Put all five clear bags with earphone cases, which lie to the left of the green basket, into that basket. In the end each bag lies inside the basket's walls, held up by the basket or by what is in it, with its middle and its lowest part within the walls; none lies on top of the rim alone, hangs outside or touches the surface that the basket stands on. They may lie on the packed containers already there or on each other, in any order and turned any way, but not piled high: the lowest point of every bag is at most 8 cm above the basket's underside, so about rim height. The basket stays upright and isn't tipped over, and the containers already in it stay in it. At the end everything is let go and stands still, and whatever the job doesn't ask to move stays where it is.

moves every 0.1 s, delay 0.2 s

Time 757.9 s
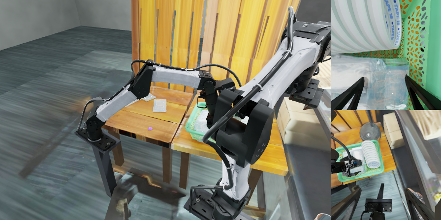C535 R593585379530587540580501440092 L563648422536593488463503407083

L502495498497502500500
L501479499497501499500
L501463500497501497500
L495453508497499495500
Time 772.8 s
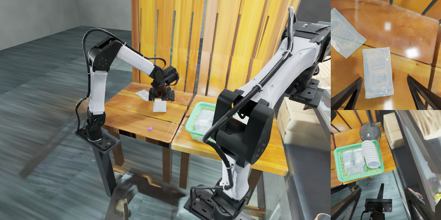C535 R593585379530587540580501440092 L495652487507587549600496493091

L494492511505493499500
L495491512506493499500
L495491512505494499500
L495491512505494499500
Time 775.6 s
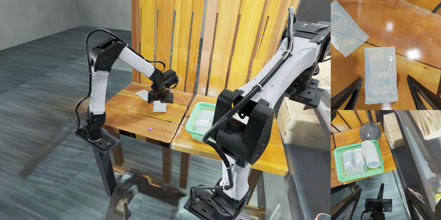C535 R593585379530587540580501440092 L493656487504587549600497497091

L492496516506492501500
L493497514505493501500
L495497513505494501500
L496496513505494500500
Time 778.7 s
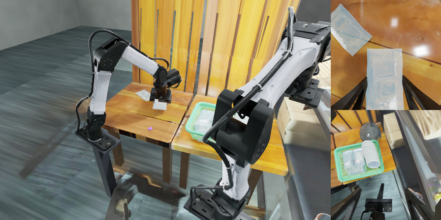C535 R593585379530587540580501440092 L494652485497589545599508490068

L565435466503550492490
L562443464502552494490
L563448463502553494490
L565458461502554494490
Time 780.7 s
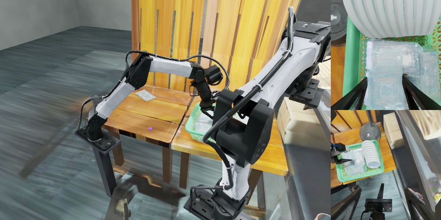C535 R593585379530587540580501440092 L561645447547587483465501406068

L496511499
L496511499
L496510499
L496511499
L497505499500501502516
L497499499500500502516
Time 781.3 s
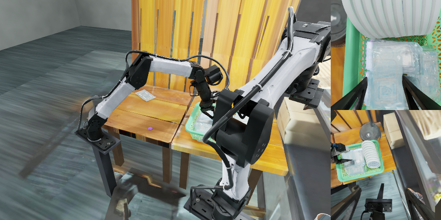C535 R593585379530587540580501440092 L561645447547587483464501407068

L497499499500500502512
L500497500
L503488500
L503485500
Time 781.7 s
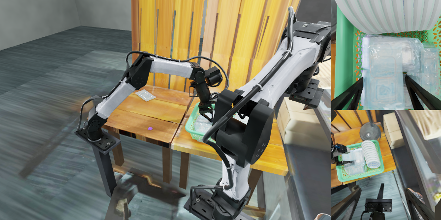C535 R593585379530587540580501440092 L559647446543588482464499407083

L501470502
L498453503
L492444514501493495500
L486440525502488492500
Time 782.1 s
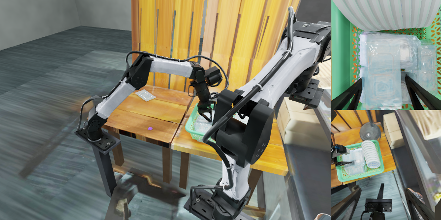C535 R593585379530587540580501440092 L557646446539590481463497407083

L466446540502473492509
L452446554503460491509
L448451559503450491500
L448459557502446493500
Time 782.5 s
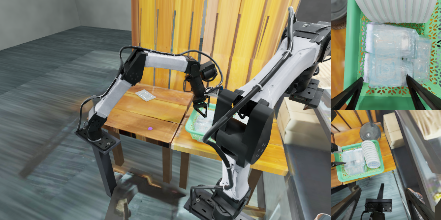C535 R593585379530587540580501440092 L548641451540591486475497403089

L451468553501444494500
L452472551501443494500
L454472551502442493500
L455470551504441492500
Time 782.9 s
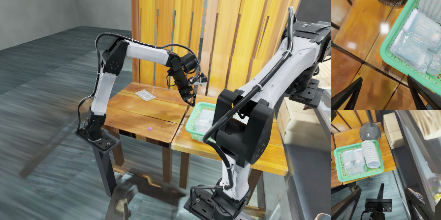C535 R593585379530587540580501440092 L530637467542591509524499403091

L455470552505441491500
L454472552506440490500
L452476551507440490500
L451479549507440491500
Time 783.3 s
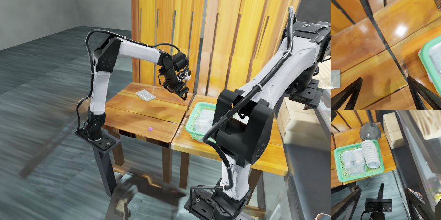C535 R593585379530587540580501440092 L515637480529591530570501429091

L449482549508441491500
L449485550509441491500
L447492551509441492500
L446498552509441493500
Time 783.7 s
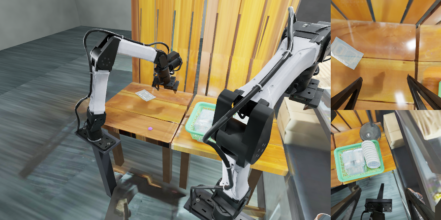C535 R593585379530587540580501440092 L499638494509590543597502477091

L448503553510444494500
L451503553512447493500
L461506545512457494500
L470510536511465494500
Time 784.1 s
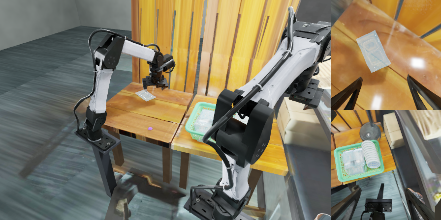C535 R593585379530587540580501440092 L480645506482589542595504532091

L484509524511478495500
L494506518511486495500
L496498511508492497500
L496495508506494499500
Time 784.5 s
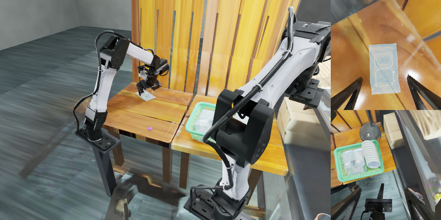C535 R593585379530587540580501440092 L470653514472588539581499559091

L497491509506495499500
L497490509506496499500
L497490509506496499500
L497490509506496499500
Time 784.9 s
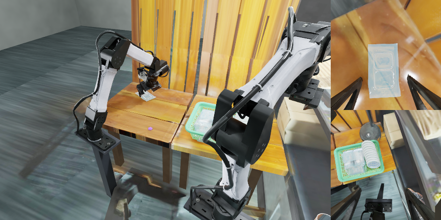C535 R593585379530587540580501440092 L470655514472587539579498561091

L497489509506496499500
L497489509506496499500
L497489509506496499500
L497489509506496499500
L497489509506496499500
L498490508505496499500
L499491506504497499500
L501491505503499499500
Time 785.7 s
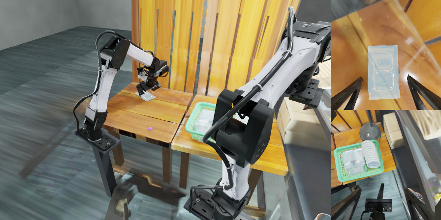C535 R593585379530587540580501440092 L470654515471587541578497562091

L502492504
L502492504
L502492504
L502492504
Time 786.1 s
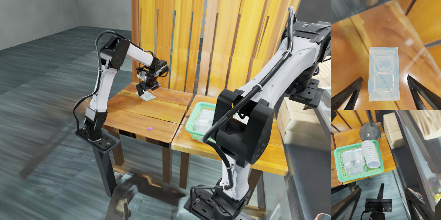C535 R593585379530587540580501440092 L469654516469586541577497564091

L502492504
L503493504
L503493503
L503493503
L503493503
L503493503
L503493503
L504495505
L504498506501500498500
L504501507500501498500
L503504505
L502507502498501500500
L502511499497502501500
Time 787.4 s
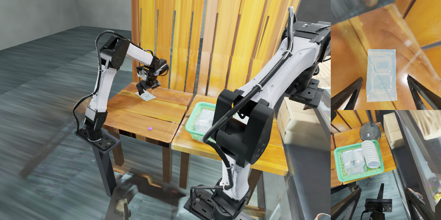C535 R593585379530587540580501440092 L469653517470585543577494564091

L501514498496502502500
L500517497495502502500
L500520496495502503500
L500521496494502503500
L499522496494502503500
L499522496494502503500
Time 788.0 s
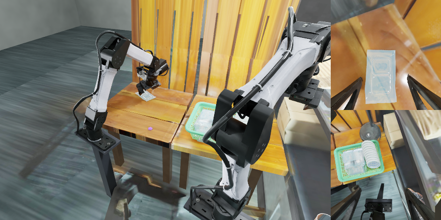C535 R593585379530587540580501440092 L469654518470585543576495564091

L499521496494502503500
L499521495494502503500
L499521495494502503500
L499521495494502503500
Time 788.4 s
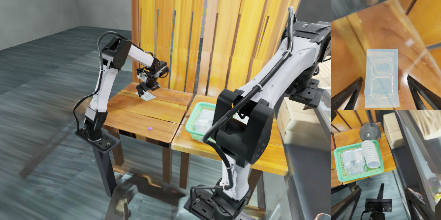C535 R593585379530587540580501440092 L469657517469586541576497564091

L499522495494502504500
L499522495494502504500
L499521495494502503500
L500500500500500500500
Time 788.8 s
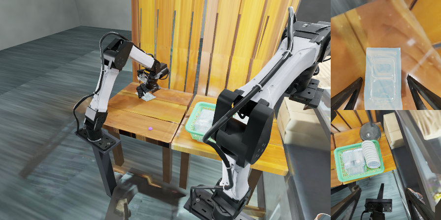C535 R593585379530587540580501440092 L468659517467586539576500564091

hold
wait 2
L500501500500500500460
L500501500500500500460
L500501500500500500480
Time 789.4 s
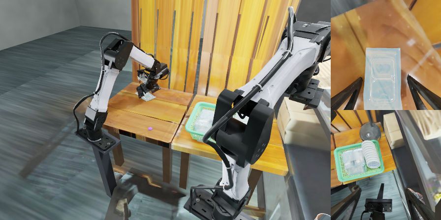C535 R593585379530587540580501440092 L468659517467586539576500564081

L500501499499500500484
L499501499499500500484
L500501499499500500484
hold
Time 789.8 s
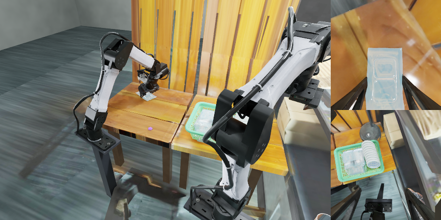C535 R593585379530587540580501440092 L468659517467586540576500564068

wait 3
L503486500
L505471502
L522458494501510499490
L536450483502520497490
L551449466501534498490
L564449455501545498490
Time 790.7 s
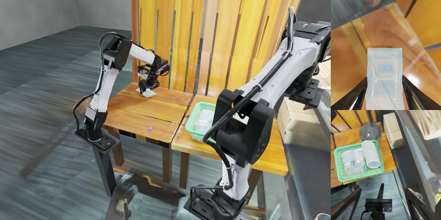C535 R593585379530587540580501440092 L470652517467586539578502563068

L563458449499552500490
L557469447497555502490
L552480447496556505490
L551486447496557506490
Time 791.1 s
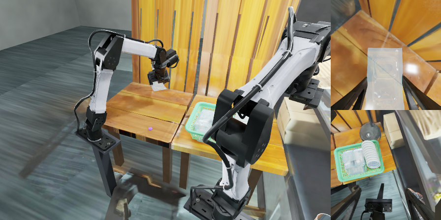C535 R593585379530587540580501440092 L489634505490585552597496525068

L552491447497558506490
L552494446498559505490
L553497445498560504490
L554499444499560504490
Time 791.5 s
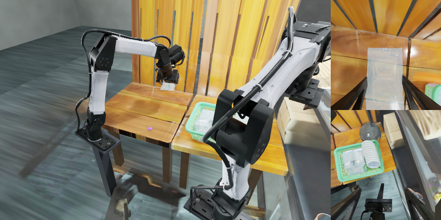C535 R593585379530587540580501440092 L507628492516586549596498472068

L557499443499561502490
L562498444499561501490
L566503443499561501490
L565510439499561502490
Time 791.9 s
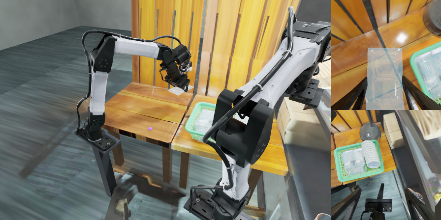C535 R593585379530587540580501440092 L523625477537586534567501426068

L565513434499561502490
L566511432499560501490
L560519438498554499490
L552529444498548498490
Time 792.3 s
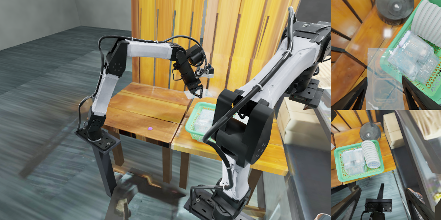C535 R593585379530587540580501440092 L543626462547588510517502402068

L532542459498537499490
L519550470498529499490
L509545478498520499490
L501544481497513502490
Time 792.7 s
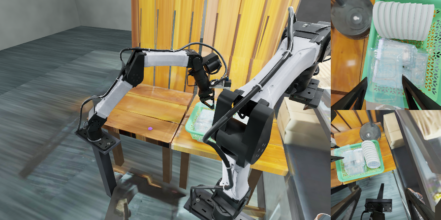C535 R593585379530587540580501440092 L558633450547588491476502403068

L497536483496509504490
L498528484496507503490
L499522484496507503490
L498520484495506503490
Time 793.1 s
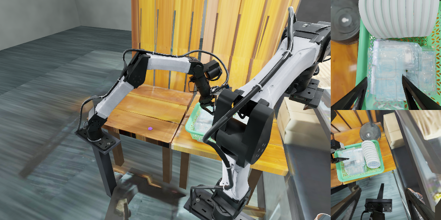C535 R593585379530587540580501440092 L560640449548587488468504405068

L498519484495506503490
L498520485495506503490
L498519485496505503490
L498520485496505503490
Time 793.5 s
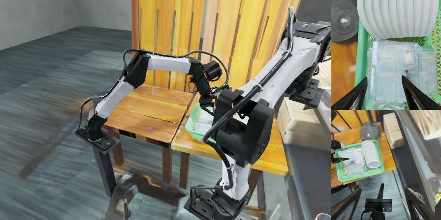C535 R593585379530587540580501440092 L560640449548587487467504406068

L498520486496505503490
L498520486496505503490
L498520486496505503490
L498520486496505503490
L498520486496505503490
L498518487496505503490
L499512489497504502490
L498510492499502502490
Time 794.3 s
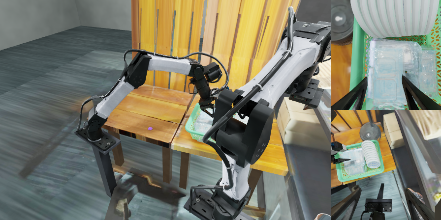C535 R593585379530587540580501440092 L560642448547587484465502406068

L497510494499502502490
L497510494499501503490
L496509495500501503490
L497509495500501503490
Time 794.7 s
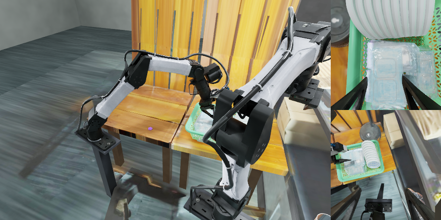C535 R593585379530587540580501440092 L561643447547586482464501407068

L497509495500501503490
L497509495500501503490
L497509495500501503490
L497509495500501503490
L497509495
L497504496500501503517
L497499496500501503517
L498498497500501502512
L503495501
